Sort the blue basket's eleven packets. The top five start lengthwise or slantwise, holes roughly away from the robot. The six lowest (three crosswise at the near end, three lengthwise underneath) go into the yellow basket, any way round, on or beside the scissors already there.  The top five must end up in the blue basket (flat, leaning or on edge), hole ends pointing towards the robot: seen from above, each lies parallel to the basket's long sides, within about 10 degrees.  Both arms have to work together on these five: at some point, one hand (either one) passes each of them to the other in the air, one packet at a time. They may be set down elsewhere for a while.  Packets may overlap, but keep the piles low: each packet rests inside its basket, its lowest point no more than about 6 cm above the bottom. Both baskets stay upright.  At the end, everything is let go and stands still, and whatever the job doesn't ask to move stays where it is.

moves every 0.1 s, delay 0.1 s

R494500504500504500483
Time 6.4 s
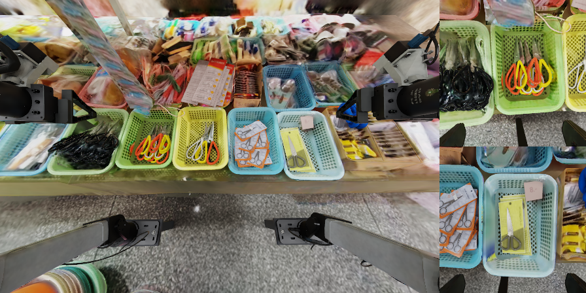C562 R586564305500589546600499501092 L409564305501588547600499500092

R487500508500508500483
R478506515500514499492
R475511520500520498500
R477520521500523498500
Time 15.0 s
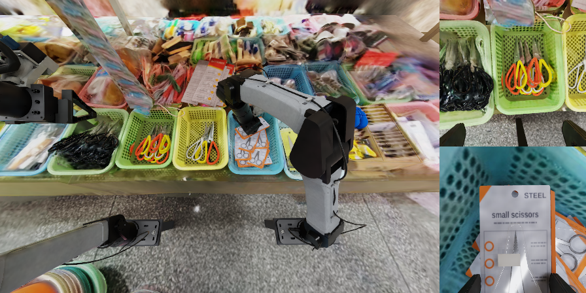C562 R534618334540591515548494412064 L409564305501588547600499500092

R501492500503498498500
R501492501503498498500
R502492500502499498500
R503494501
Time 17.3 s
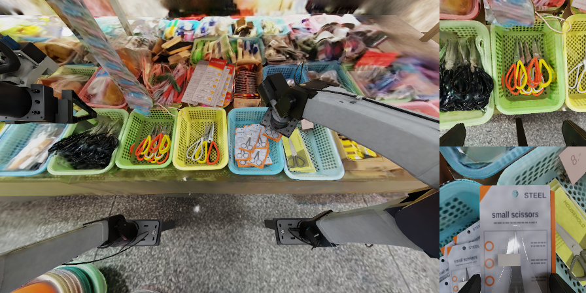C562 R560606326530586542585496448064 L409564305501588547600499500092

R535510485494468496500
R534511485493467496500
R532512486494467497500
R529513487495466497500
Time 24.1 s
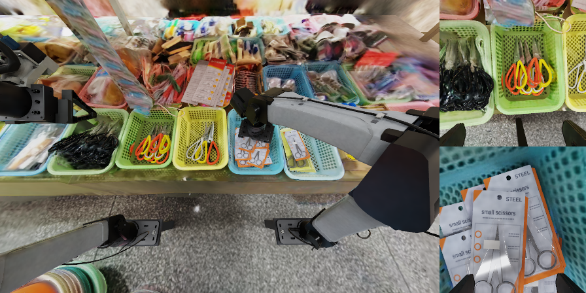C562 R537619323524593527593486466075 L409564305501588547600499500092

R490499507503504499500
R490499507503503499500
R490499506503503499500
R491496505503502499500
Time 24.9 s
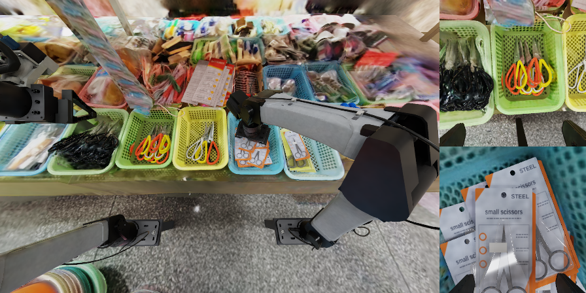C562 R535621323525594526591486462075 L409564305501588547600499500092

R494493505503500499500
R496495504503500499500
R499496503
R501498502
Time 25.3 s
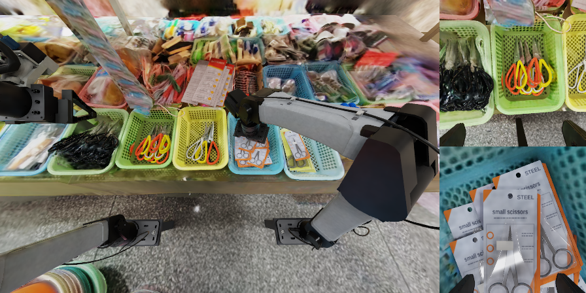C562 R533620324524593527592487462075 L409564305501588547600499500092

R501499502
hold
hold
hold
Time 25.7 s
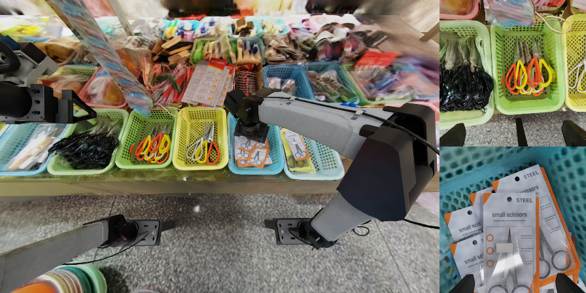C562 R534620324525593528591487461075 L409564305501588547600499500092

hold
R499506500
R499511500
R500515500
R501514499
R503515496
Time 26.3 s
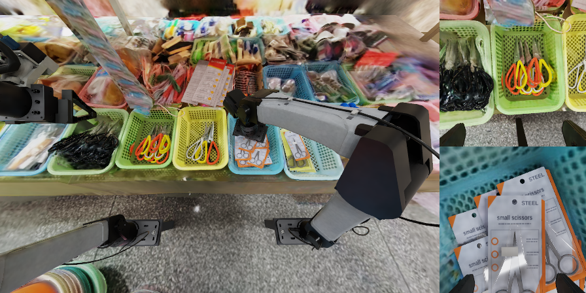C562 R533621326524592530591488461075 L409564305501588547600499500092

R504517495
R504518494
R504518494
R504517494
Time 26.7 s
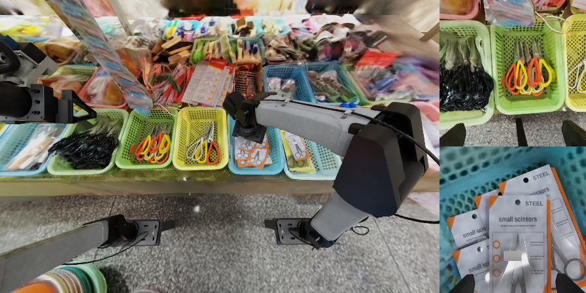C562 R532624326524592530591488461075 L409564305501588547600499500092

R504516494
R505514494
R505511494
R504510494
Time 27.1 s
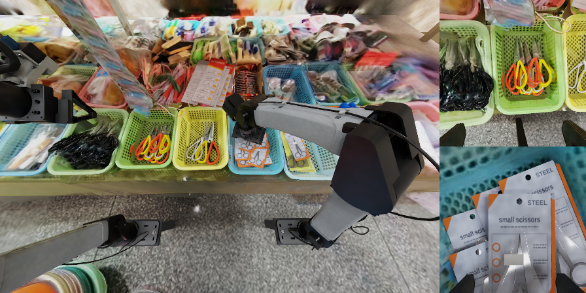C562 R532625326524592529591488461075 L409564305501588547600499500092

R504509494
R504509494
R504509494
R503507495
R502504497
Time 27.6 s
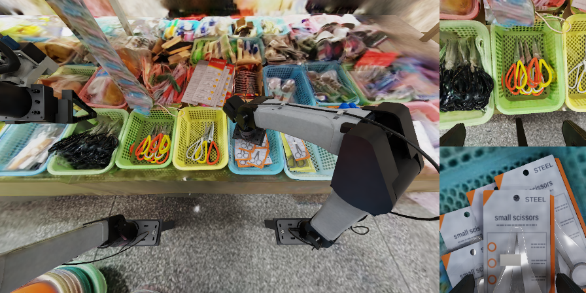C562 R533627325525593528591487462075 L409564305501588547600499500092

R501502499
hold
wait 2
R500500500500500501494
R500500500500500501494
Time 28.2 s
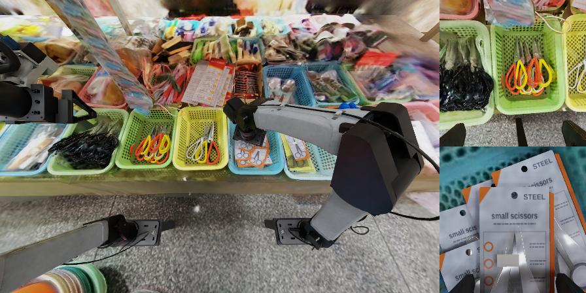C562 R533628325525593528591487462073 L409564305501588547600499500092

R500500500500500501488
R500499500500500500488
R500499500500500500488
R500499500500500500488
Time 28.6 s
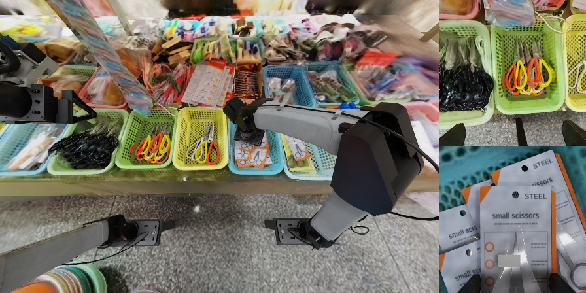C562 R533628325525593528591487462064 L409564305501588547600499500092

R500499500500500500494
R500499500500500500494
R500492500502500501494
R500486500504500502504
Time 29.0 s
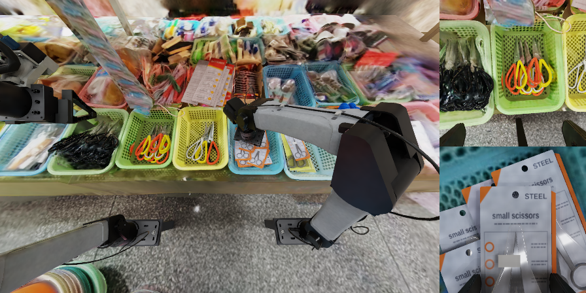C562 R533628325525593528591487462063 L409564305501588547600499500092

R500478500506500503500
R500471501508500504500
R498465503510500505500
R498463503510500505500
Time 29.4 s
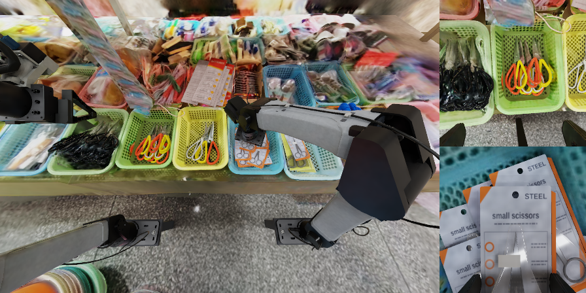C562 R534624324523592531592490461063 L409564305501588547600499500092

R499472503508500503500
R499481502506500502500
R500487501504500501500
R500489501504500501500
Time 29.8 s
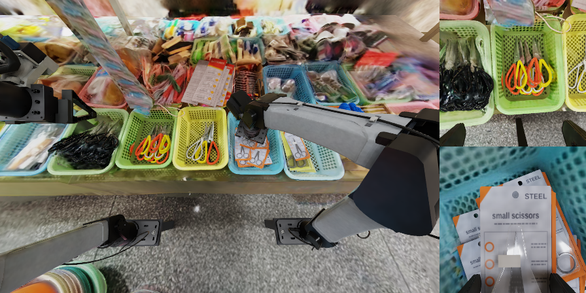C562 R534619325521591535592494461063 L409564305501588547600499500092

R500488501504500501500
R499488501504500501500
R499489502504500501500
R499493501
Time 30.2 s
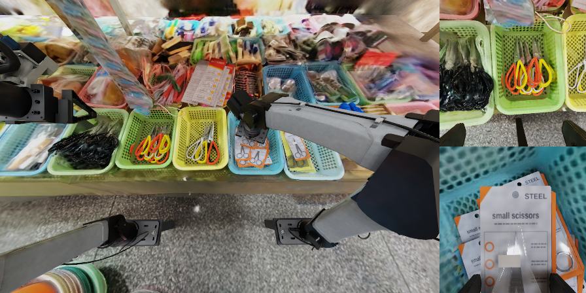C562 R534617325520591537592496461063 L409564305501588547600499500092

R500497501
hold
hold
hold
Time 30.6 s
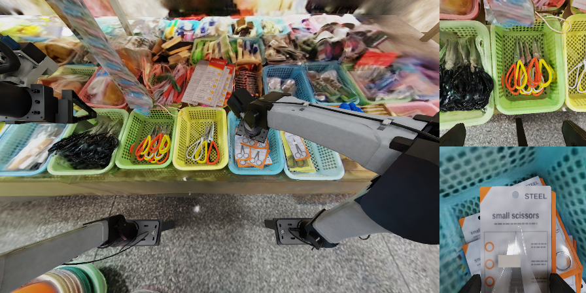C562 R534616325520590538592496461064 L409564305501588547600499500092

R507494499500497499500
R515488498500494499500
R527478497500488498500
R536472498501483497500
R542476498500482497500
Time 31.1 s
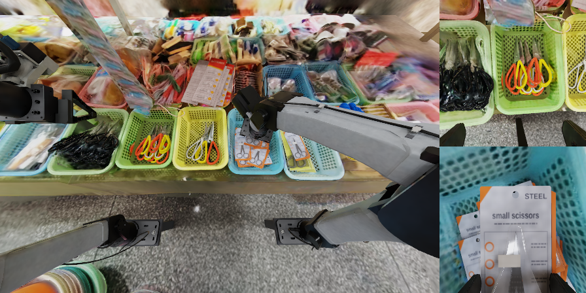C562 R540610324518589542594496468064 L409564305501588547600499500092

R541484496498481497500
R539491494497480497500
R524498495496484498500
R524501495496485499500
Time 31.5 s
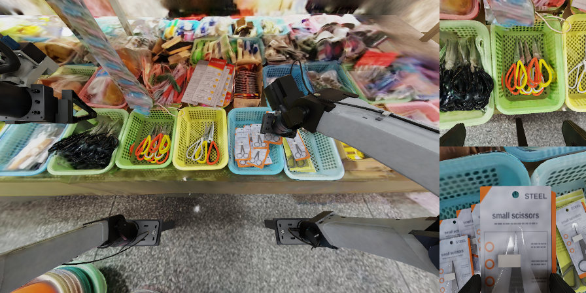C562 R554604322516587546598493480064 L409564305501588547600499500092

R528504495497486499500
R539505494497486499500
R525503496497488500500
R524506496497486500500
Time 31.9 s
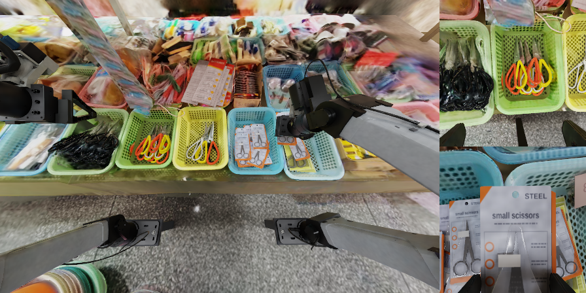C562 R566604321514587547599491488064 L409564305501588547600499500092

R526510496498485501500
R536513493498484500500
R521509495498486501500
R514518496498483501500
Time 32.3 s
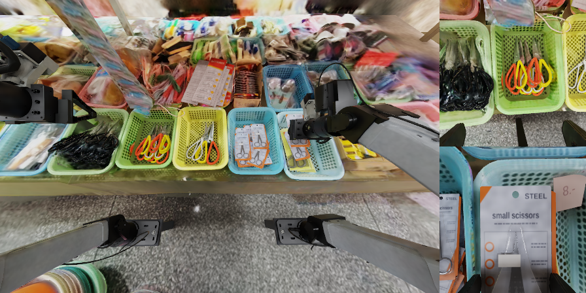C562 R578606319513587548599488496064 L409564305501588547600499500092

R513527498499482502500
R519536495498481501500
R510526495497484501500
R505526496498484502500
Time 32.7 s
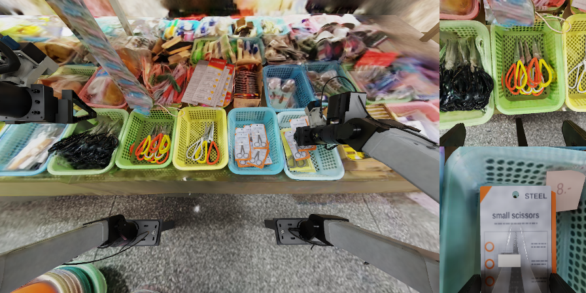C562 R585614318508587549599486508064 L409564305501588547600499500092

R504528499499485503500
R506532497497487503500
R502529496496488503500
R500525497497489503500
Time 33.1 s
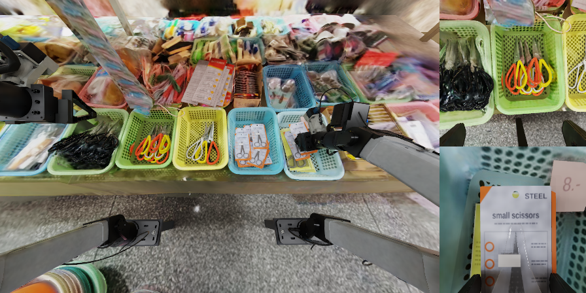C562 R588620318505586551597485517064 L409564305501588547600499500092

R500521498498490503500
R501521498497491504500
R500519498497492504500
R499517498498493504500
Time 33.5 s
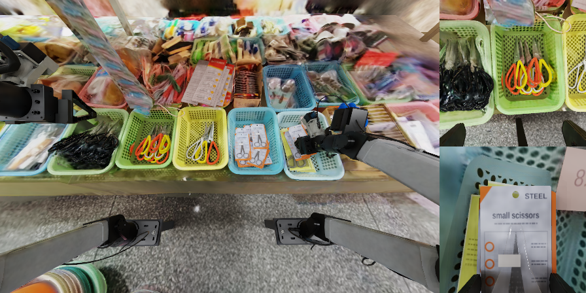C562 R589624318502586551596484523064 L409564305501588547600499500092

R497517498498495504500
R496518498497496505500
R496517498497497505500
R496515498497497505500
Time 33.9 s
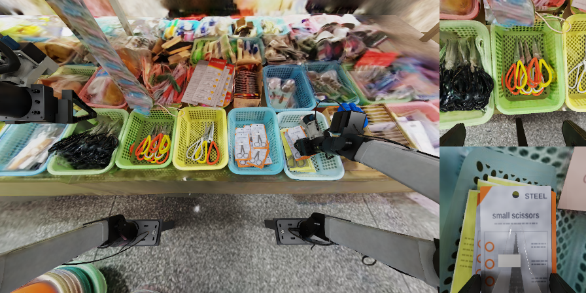C562 R590627318501586551596484525064 L409564305501588547600499500092

R497512498498497505500
R497511498498497505500
R497510498498497504500
R496510498497497504500
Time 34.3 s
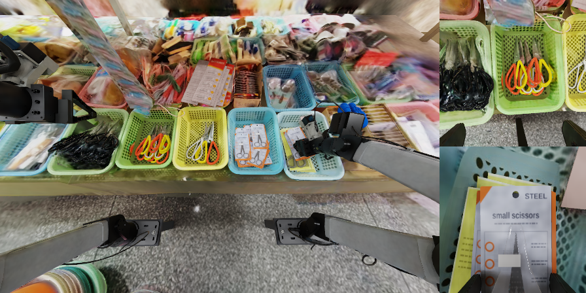C562 R590627318501586552595484525064 L409564305501588547600499500092

R496509498497498504500
R497507499498498504500
R498503500499499503500
hold
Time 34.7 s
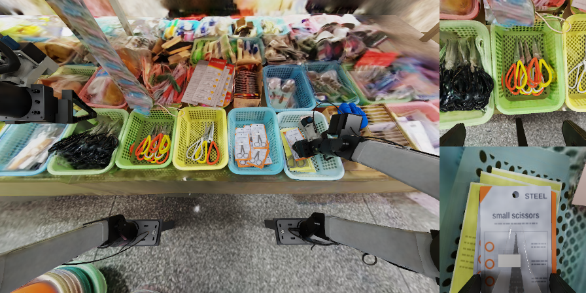C562 R589630318498587550595487527064 L409564305501588547600499500092

hold
hold
hold
R499500501500500500514
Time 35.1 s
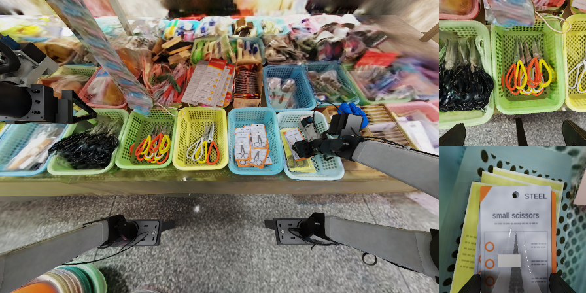C562 R589630317497587550595488527064 L409564305501588547600499500092

R499500501500500500513
R500499501500500500507
R501498501
R501497501
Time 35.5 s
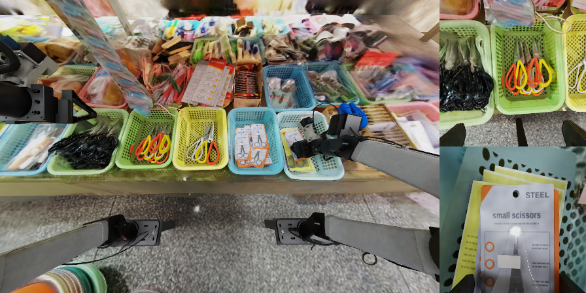C562 R589630317496587549595489528075 L409564305501588547600499500092

R501497501
R501492501503500499500
R501487501505500499500
R501478502508500498500
R501471501510500498500
R499462500507501498500
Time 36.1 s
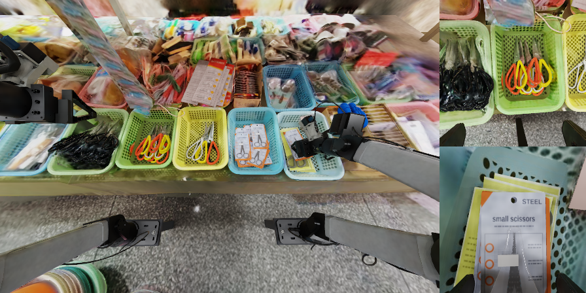C562 R589625318497584554595486527075 L409564305501588547600499500092

R497456499503502499500
R487444507502505499500
R479434516502508499500
R469450518501510499500
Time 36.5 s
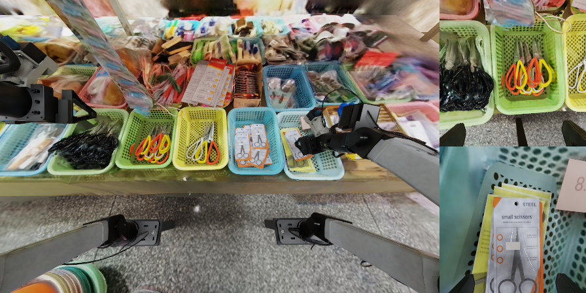C562 R583613317496587549595489528075 L409564305501588547600499500092

R468470517500513499500
R467488513496515500500
R480496509496514500500
R480495511497515500500
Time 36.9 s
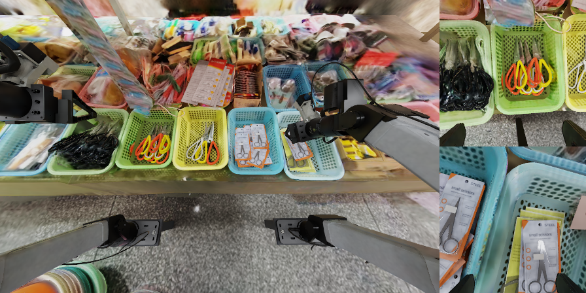C562 R570606321497589546597491522075 L409564305501588547600499500092

R475493511497515500500
R465493514497514500500
R476495512498513500500
R477497512498513500500
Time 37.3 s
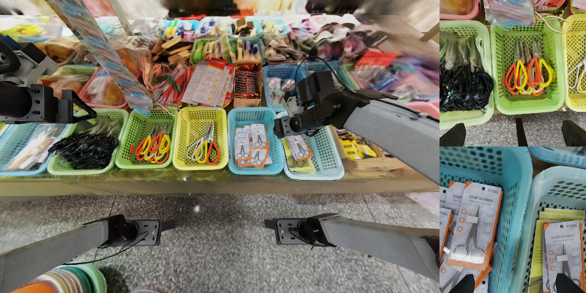C562 R559606323500592539599494514075 L409564305501588547600499500092

R474499513498513500500
R464501514497513501500
R475501511499511500500
R485509509501510500500
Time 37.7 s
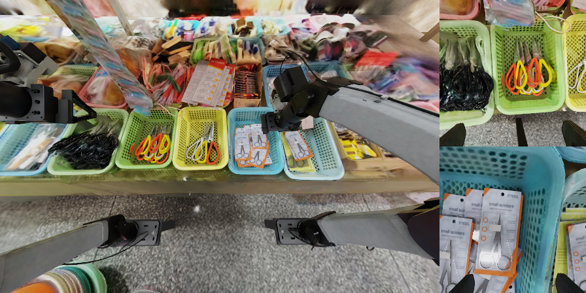C562 R548608326502595532600496506075 L409564305501588547600499500092

R493514507501508499500
R493518507501506499500
R494520504500505499500
R497515502500504498500
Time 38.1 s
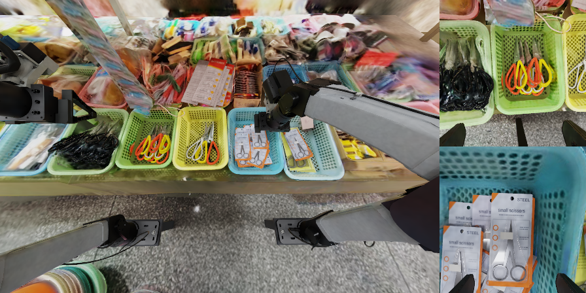C562 R545612328502595532600498500075 L409564305501588547600499500092

R500516498500503497500
R501517498500502497500
R502517497500502497500
R503517497499502497500
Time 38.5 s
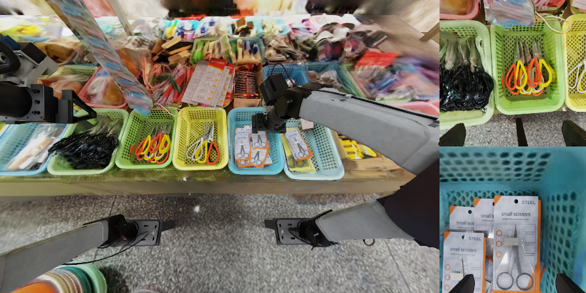C562 R545615329501595532600499499075 L409564305501588547600499500092

R503516497499502497500
R502516497500501497500
R502515497500501497500
R502512496499501497500
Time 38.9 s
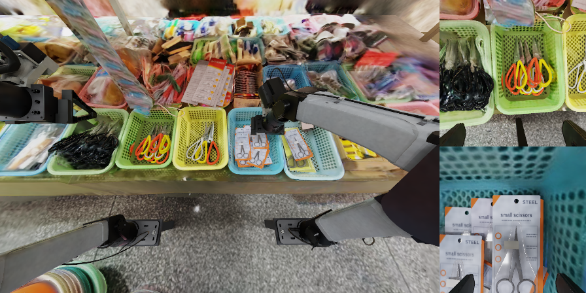C562 R545618329501595532600499498075 L409564305501588547600499500092

R502509497499501497500
R502508497500501497500
R502507497500501497500
R502507497500501497500
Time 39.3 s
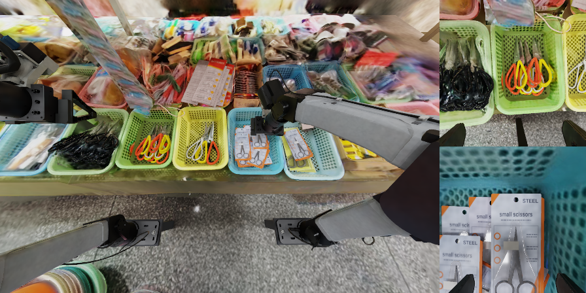C562 R544619328502595532600499498075 L409564305501588547600499500092

R502505498500501497500
R503504499
R502502500
hold
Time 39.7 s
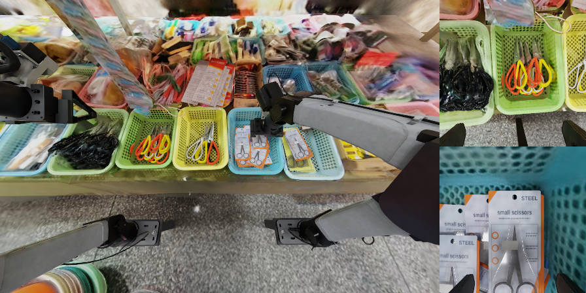C562 R545620328504595531600496497075 L409564305501588547600499500092

hold
hold
hold
R499506502
R498512503500500501500
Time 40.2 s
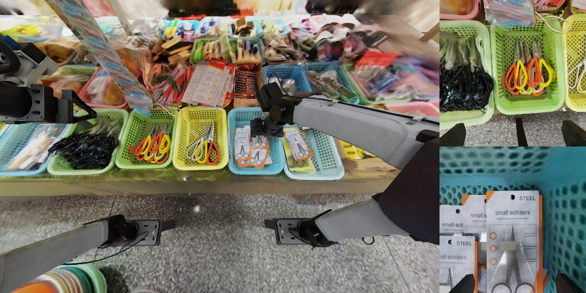C562 R545621328505595532600496497075 L409564305501588547600499500092

R498514502
R499513499
R499509500
R500508499
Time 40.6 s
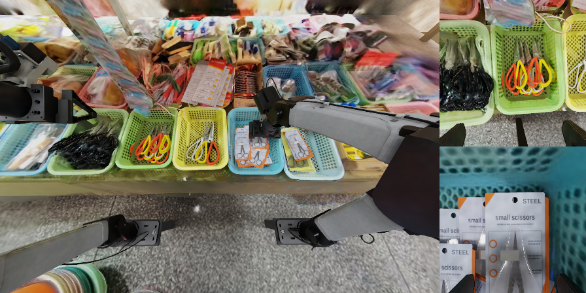C562 R545625329505595532600496497075 L409564305501588547600499500092

R500508499
R500508498
R500508498
R500505498
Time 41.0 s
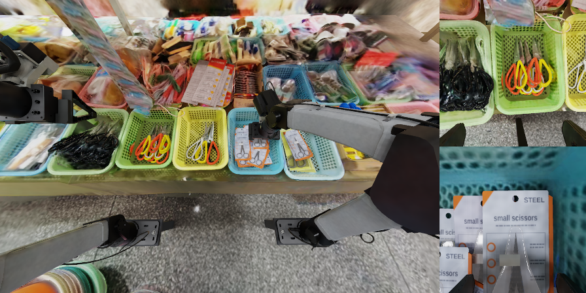C562 R545628329505595532600496497075 L409564305501588547600499500092

R500503498
hold
hold
hold
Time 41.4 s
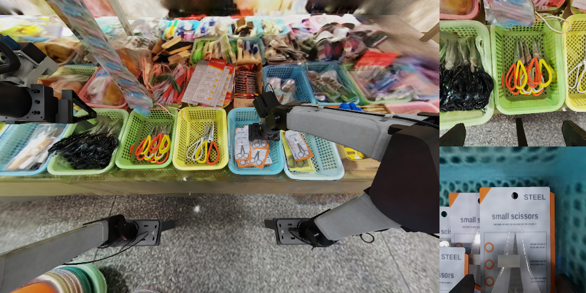C562 R545629328505595532600496497075 L409564305501588547600499500092

hold
R499500500500500501494
R499500500500500501494
R499500500500500501488
R499500500500500501488
R499500500500500501488
